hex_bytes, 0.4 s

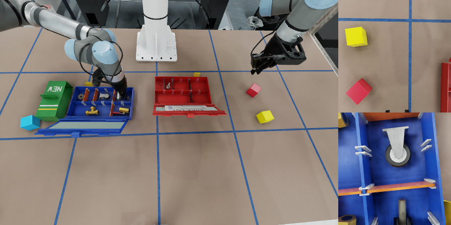R -209 681 404, 0 100 0, 7 0 100, 16. L 418 486 439, 0 100 0, -100 0 -4, 24. Camera 704, 4 91 42, 100 -5 0

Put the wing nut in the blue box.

80180A731800800800B85800800800800800800BB4
